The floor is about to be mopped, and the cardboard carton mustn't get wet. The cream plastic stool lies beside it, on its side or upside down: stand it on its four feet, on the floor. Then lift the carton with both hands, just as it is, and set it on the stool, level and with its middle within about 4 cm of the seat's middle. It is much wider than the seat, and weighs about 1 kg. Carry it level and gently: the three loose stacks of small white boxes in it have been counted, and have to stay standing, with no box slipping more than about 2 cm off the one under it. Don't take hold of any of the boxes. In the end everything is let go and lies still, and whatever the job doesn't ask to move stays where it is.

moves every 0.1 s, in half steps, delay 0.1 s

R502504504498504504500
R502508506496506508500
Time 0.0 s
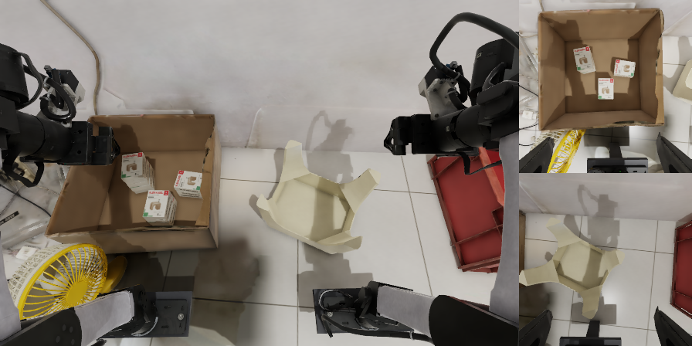C560 R577613327502586550600498500092 L427607319498591541600501502092

R503514512491512518500
R505516516491520524500
R507516524490526532500
R505514528490530538500
R504512530490532542500
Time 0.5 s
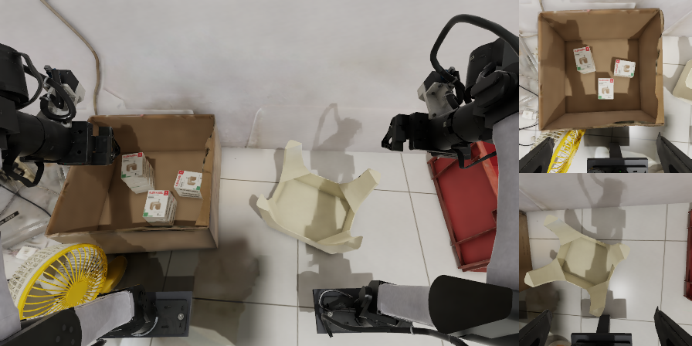C560 R578619329497591541599508490092 L427607319498591541600501502092

R502512532490534542500
R502510532492534544500
R502510530492536544500
R502510530492536544500
R500510530492536544500
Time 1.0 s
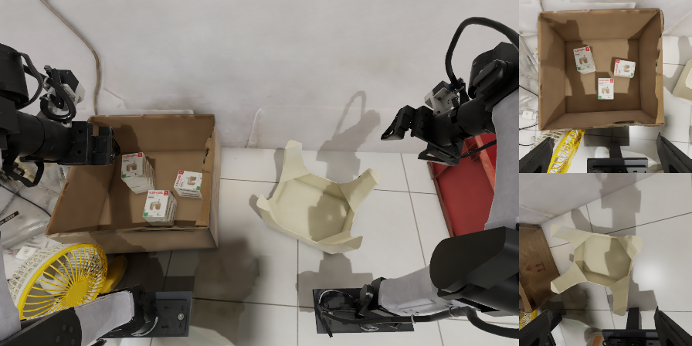C560 R578625333482593532590529467092 L427607319498591541600501502092

R502510530492534544500
R503510528490534544500
R503510528490534546500
R502510530490534546500
R502508530492534546500
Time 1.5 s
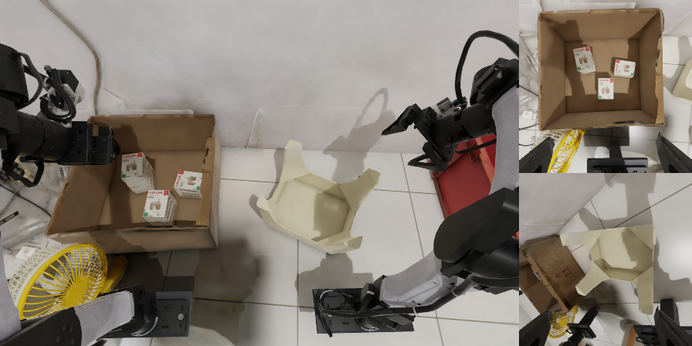C560 R578631337465590527571544445092 L427607319498591541600501502092

R500510530490534546500
R501510528490534546500
R503514528488534547500
R505518524488534547500
R507520524485534549500
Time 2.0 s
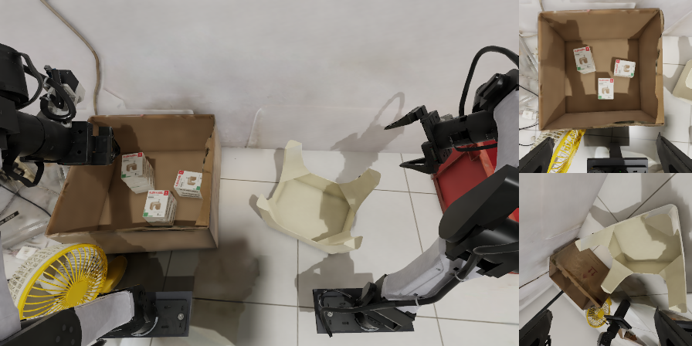C560 R578634341448581528545553428092 L427607319498591541600501502092

R511518523485534549500
R515516523488534547500
R517516519488532547500
R519516519488532547500
R517516519487532549500
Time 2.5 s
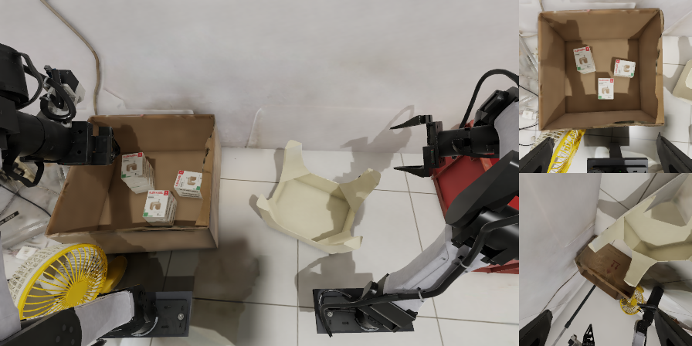C560 R580638345434569531514552416092 L427607319498591541600501502092

R515518517485532551500
R509518518487530551500
R505520520489528552500
R495524520489526554500
R491526522491526554500
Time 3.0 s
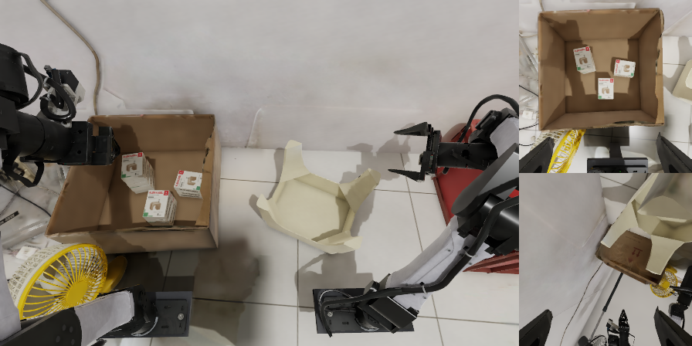C560 R581642348422551537485541410092 L427607319498591541600501502092

R485532519489526556500
R481534517489526556500
R483544513485524553500
R488550509481524553500
R502560504478524545500
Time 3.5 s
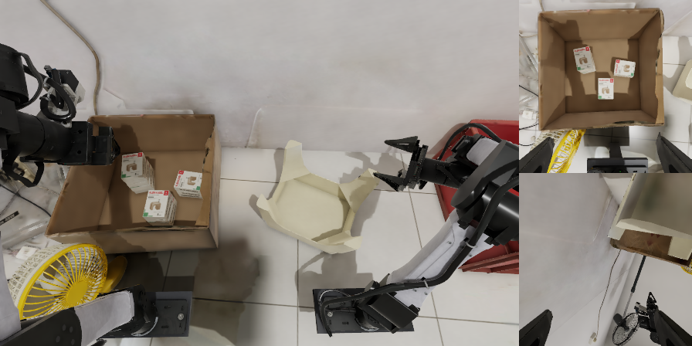C560 R578651350415530544462523410092 L427607319498591541600501502092

R516566499476522537500
R522554497477520529500
R535556490477518523500
R541558484473514519500
R545566480471512515500
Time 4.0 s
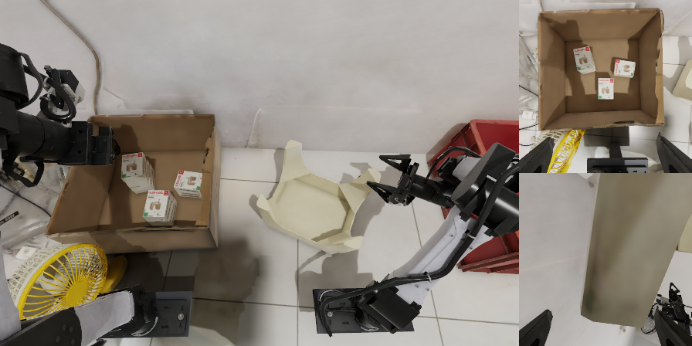C560 R580663349415522549450501413092 L427607319498591541600501502092

R537548488480508509500
R535542490484504503500
R532540492486502499500
R531542490484502501500
R529540489484502501500
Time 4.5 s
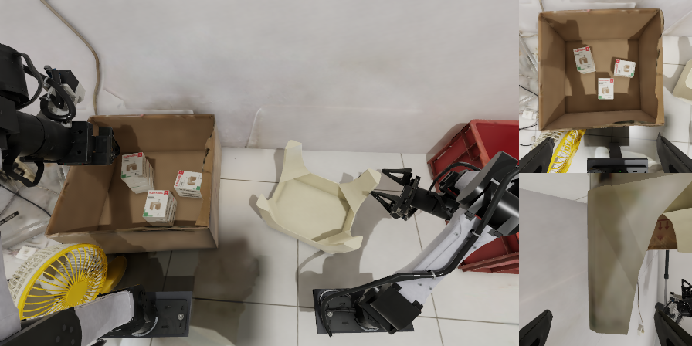C560 R586673346416523549447486416092 L427607319498591541600501502092

R524534493486502499500
R520522497492502500500
R516520499492500500500
R512522501494500500500
R510522501492500500500
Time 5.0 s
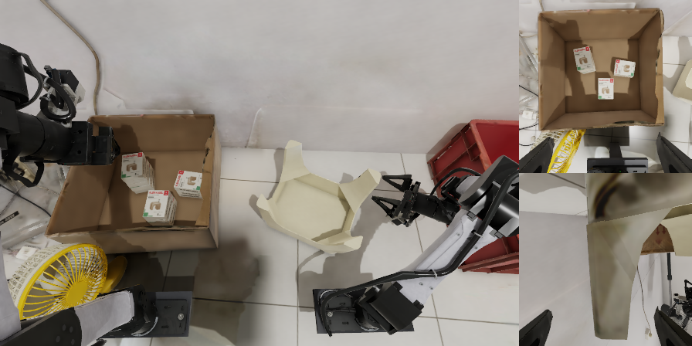C560 R588678344416526547447480417092 L427607319498591541600501502092

R510522501492500500500
R510524503494498500500
R510524503494498500500
R510518503
R508508502
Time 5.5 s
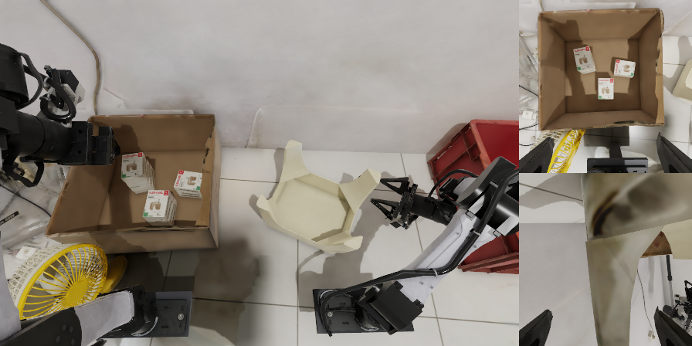C560 R588682344415527545449476418092 L427607319498591541600501502092

R510504505
R510504506
R510504506
R510504506
R506504502
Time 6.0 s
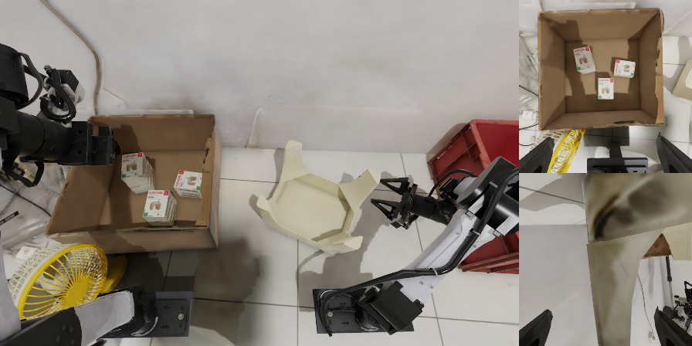C560 R588682344415528545449476417092 L427607319498591541600501502092

R504502500
hold
hold
hold
hold
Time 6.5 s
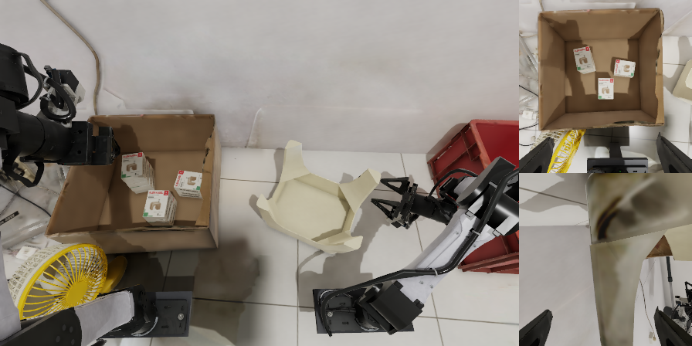C560 R589683344415528545449476418092 L427607319498591541600501502092

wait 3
R490502503500498500500
R478502505500496500500
R462500508500492500500
R447498511500488500500
R435498515500484500500
R437500517502484500500
R457496512502490500500
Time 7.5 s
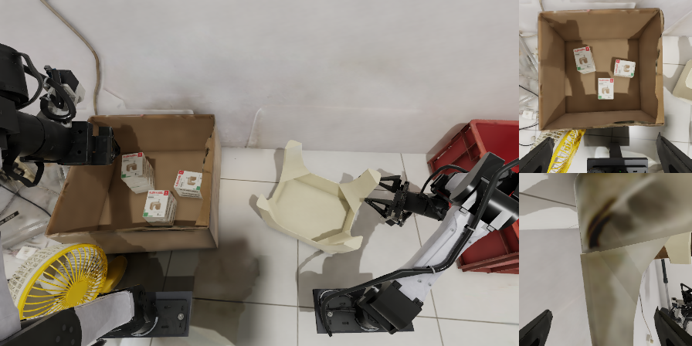C560 R583684346413529539454475415092 L427607319498591541600501502092

R461496510502492500500
R465498510502494500500
R461498510502492502500
R464498508502494502500
R470498508502496502500
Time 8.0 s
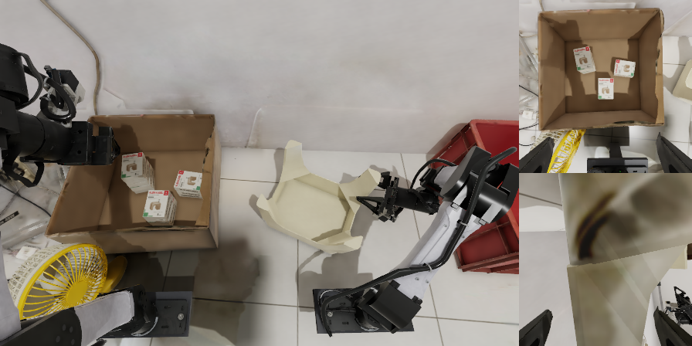C560 R577686347411530534459475412092 L427607319498591541600501502092

R472498509502496504500
R470498506502496504500
R468498508502496504500
R472500509
R478500505
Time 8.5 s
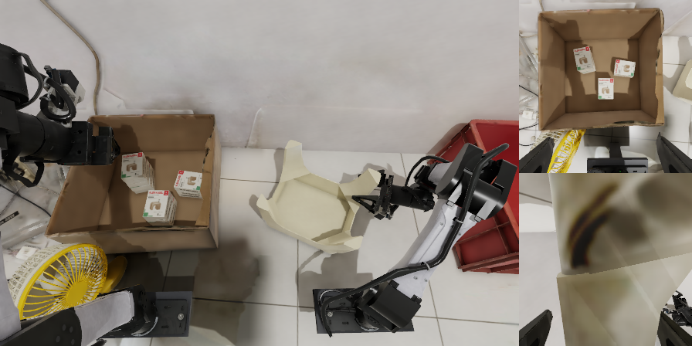C560 R574686348410530531461476411092 L427607319498591541600501502092

R482498503
R484498501502500504460
R484498501502500504460
R484498501502498504460
R486498501502498502460
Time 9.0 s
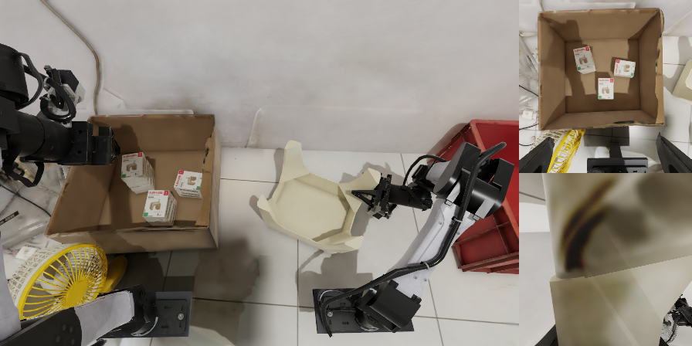C560 R573686349410530531462476411053 L427607319498591541600501502092

R490500499502500502460
R492500500500500502460
R496498500500500500460
hold
hold
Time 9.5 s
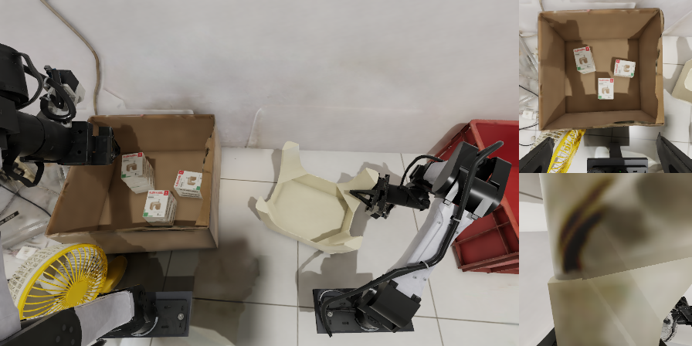C560 R571686349409529531462475411051 L427607319498591541600501502092

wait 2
R500484502
R498470506
R495440510502500494490
R493410514503500490490
R493374516505498480490
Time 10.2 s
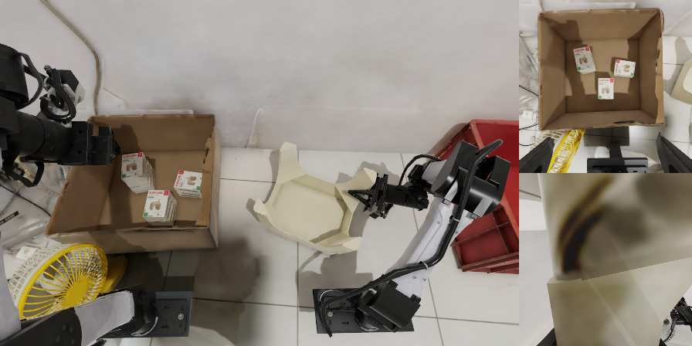C560 R569684348409530529463476410051 L427607319498591541600501502092

R491350518509498472490
R485342513512496467490
R480342507512496465490
R474352501512498463490
R468360494512498463490
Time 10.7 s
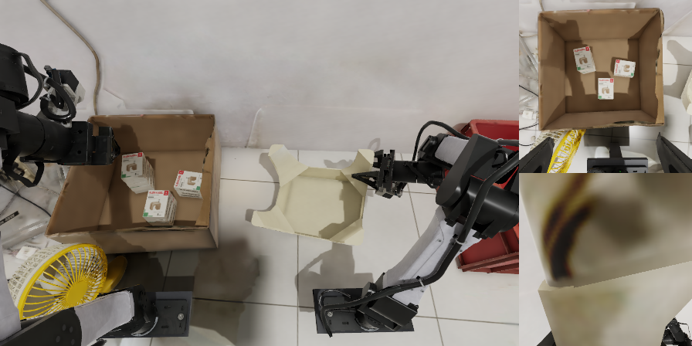C560 R564660350416548526467493406051 L427607319498591541600501502092

R467372488514500463490
R469382486516500463490
R469392486518502465490
R467398488522502465490
R469408488524502465490
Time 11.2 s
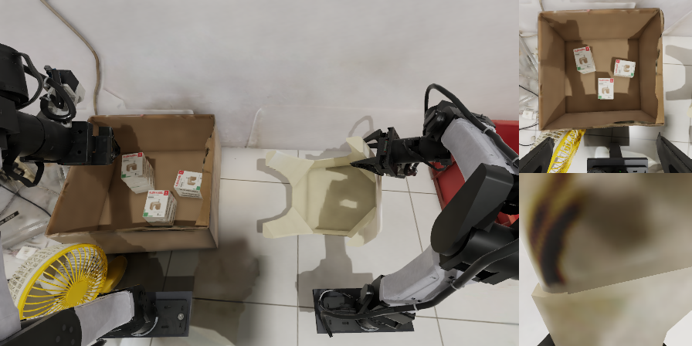C560 R556643346432569526475513404051 L427607319498591541600501502092

R473416489526502463490
R477428487528502463490
R479436489528502461490
R480444491530502459490
R484446493532502458490
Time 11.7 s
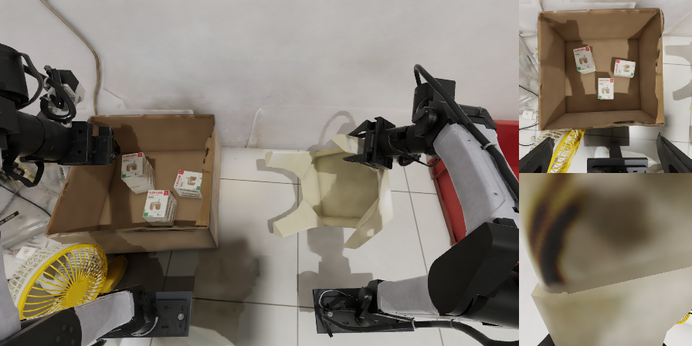C560 R548634344450579535487533406051 L427607319498591541600501502092

R488452493534504458490
R494454496534504456490
R498456498536506454490
R500458500538506454490
R504458502540508452490
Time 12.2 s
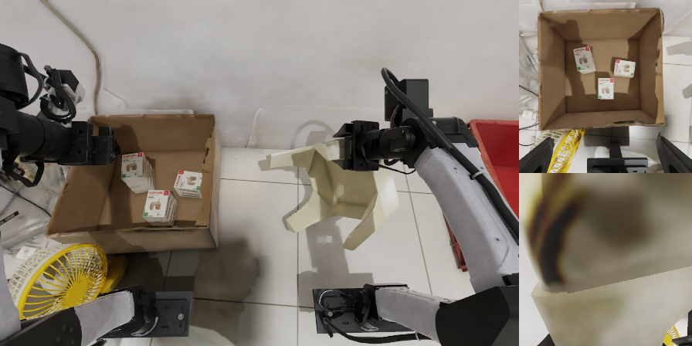C560 R541634341468583545504549413051 L427607319498591541600501502092

R508456502542508452490
R512454503545510450490
R516452505547510448490
R518452505547512446490
R522450505549512446490
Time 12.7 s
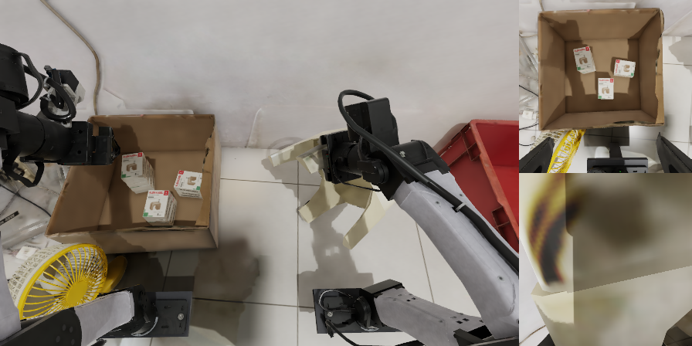C560 R534636339485580558523560423051 L427607319498591541600501502092

R524450505549512444490
R526446505551512443490
R526448505551514441490
R524450505551514441490
R526456505551516441490
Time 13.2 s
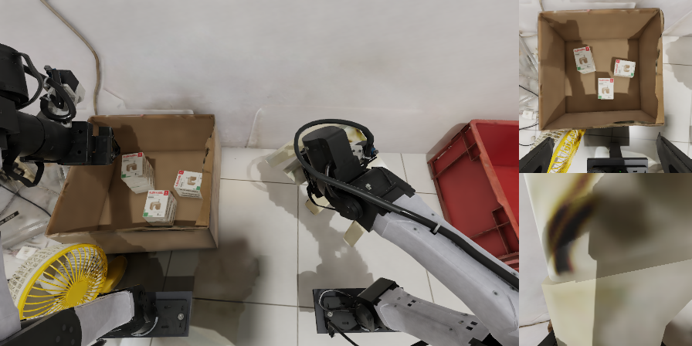C560 R528639337501568573545565439050 L427607319498591541600501502092

R526460507551516441490
R522470505549518440490
R520484503545518436490
R520496503543520434490
R516506501542520432490
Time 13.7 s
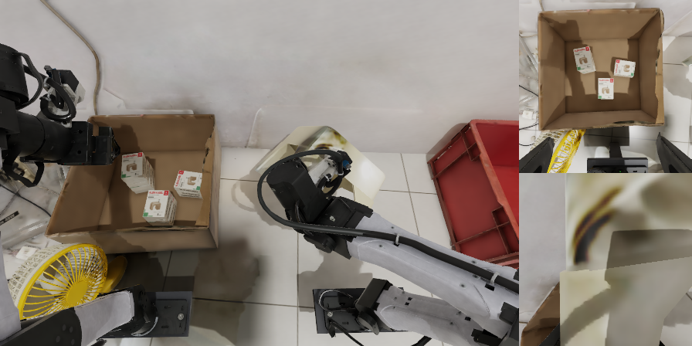C560 R522644336510548587564564457049 L427607319498591541600501502092

R514514501539520434490
R514520501535520436490
R524510501529522441490
R524516503525522443490
R518524507523520445490
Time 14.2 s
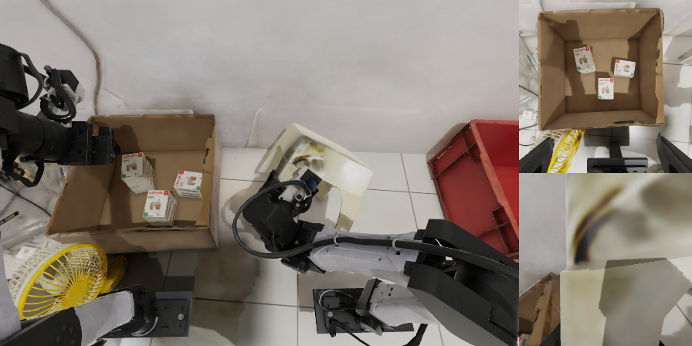C560 R516656337516528595580553471049 L427607319498591541600501502092

R512532507519518443490
R522516503513520449490
R524514505510520452490
R524508509514520461490
R517512511512520461490
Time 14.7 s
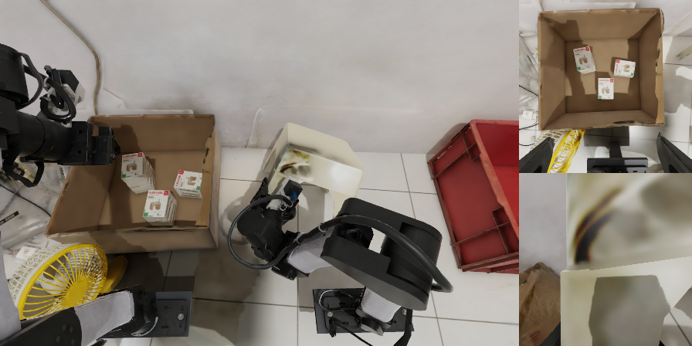C560 R512665338518516597589540477049 L427607319498591541600501502092

R520514507508518458490
R522504507508520464490
R520494509508520470490
R517492511507520474490
R513488513509520478490
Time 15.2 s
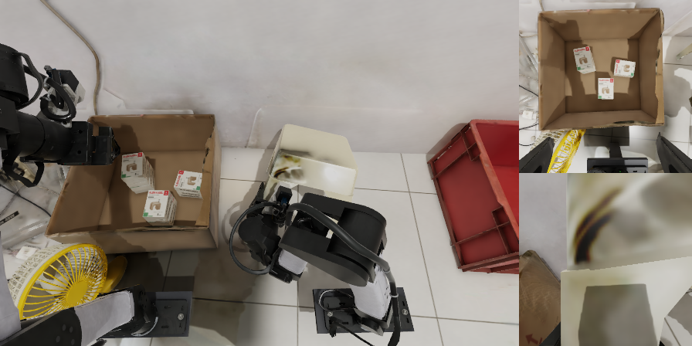C560 R512672339518511598594528479049 L427607319498591541600501502092

R511488515509520480490
R511488515509520480490
R513486515509520482490
R515484513507520484490
R515480511505520486490
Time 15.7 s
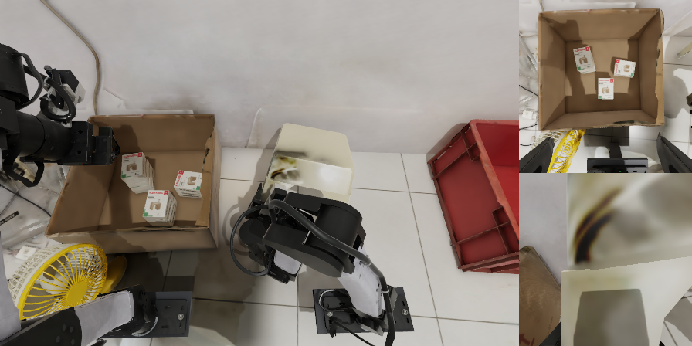C560 R511675340518508598595524480049 L427607319498591541600501502092

R517476511506520490490
R517476511506520492490
R518476509506518492490
R518476509506518492490
R518480509504518492490
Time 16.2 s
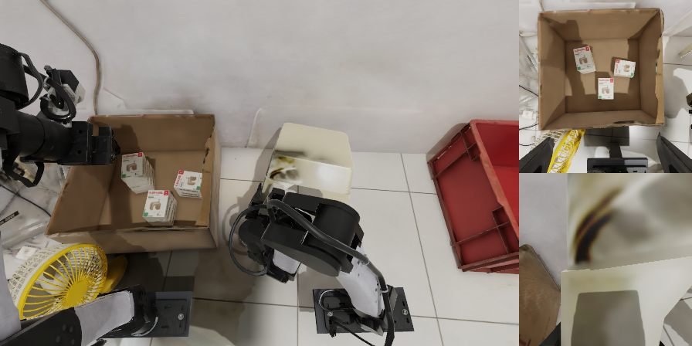C560 R511674340520507598595521479049 L427607319498591541600501502092

R516484505504514494490
R514490503502510496490
R510494501500506498490
R506496502
R502496502
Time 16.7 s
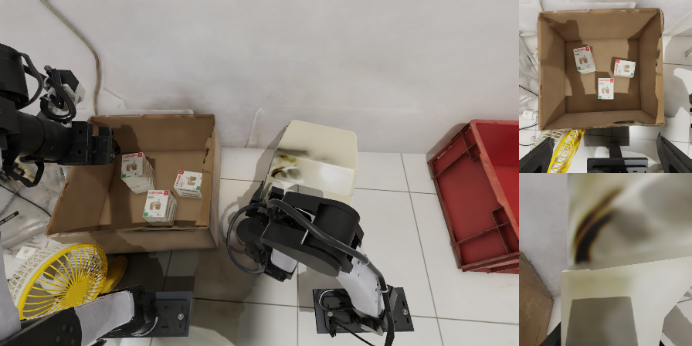C560 R513672340526504596595518474049 L427607319498591541600501502092

R498494504
R498494502
R498494502
R496494502
R496496502
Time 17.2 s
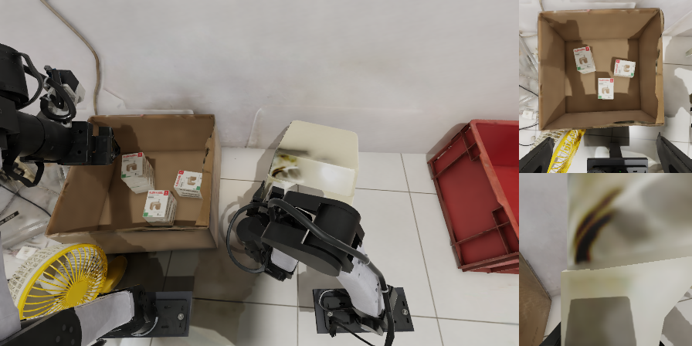C560 R514672341527504596595518473049 L427607319498591541600501502092

hold
hold
hold
hold
hold
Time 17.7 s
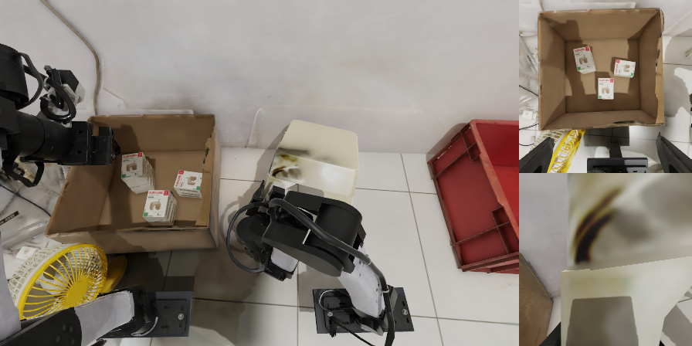C560 R514672341526504596594519473049 L427607319498591541600501502092

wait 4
R500508496
R500516492
R501534484
R499552478
R504582468
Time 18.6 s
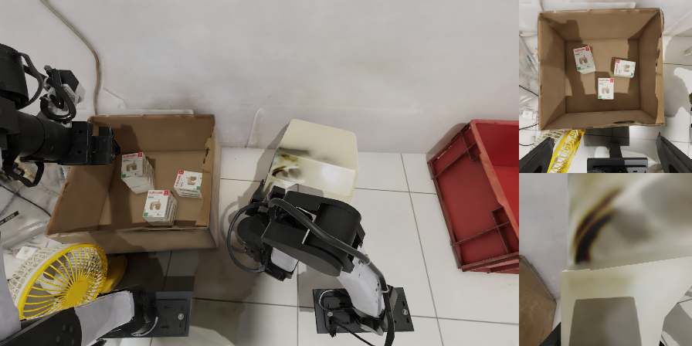C560 R513672341526504596594522474049 L427607319498591541600501502092

R502596460498502494490
R504598456498502494490
R506598454498502494490
R512606453496502492490
R520614453495500490490
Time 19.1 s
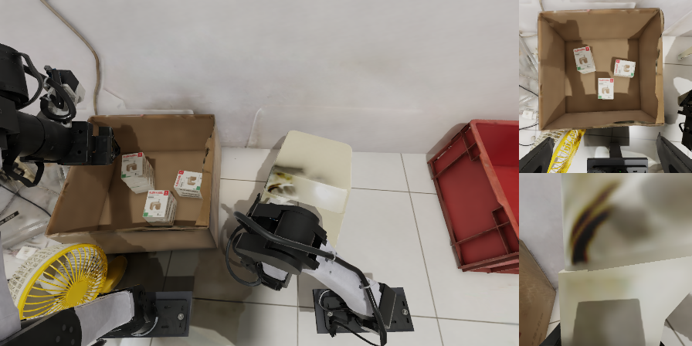C560 R510685335526503596593525474049 L427607319498591541600501502092

R526592463495500488490
R530586465493500484490
R532580468495502484490
R532582466495502484490
R534568470493500482490
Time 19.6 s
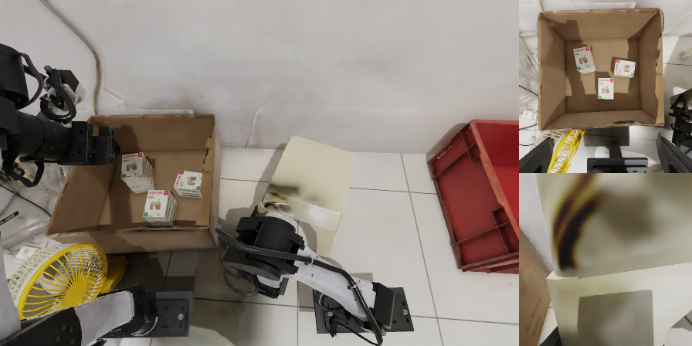C560 R508696331526503597592529474048 L427607319498591541600501502092

R535560472495502482490
R535556474495502484490
R535560472495502482490
R537556472495500482490
R537548476497500484490
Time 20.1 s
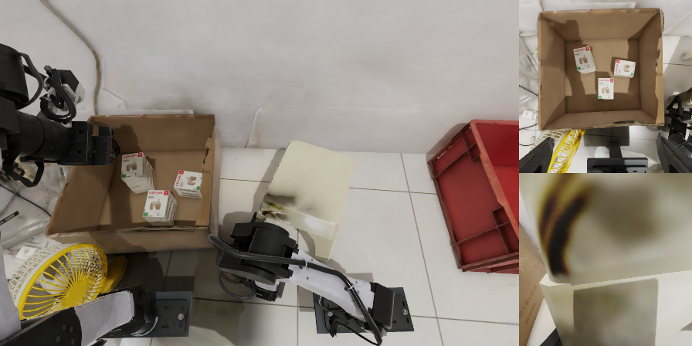C560 R508702329526504596592528474048 L427607319498591541600501502092

R537548476497500482490
R537550476495500480490
R535550476495500480490
R535546476495500482490
R535542478495500484490
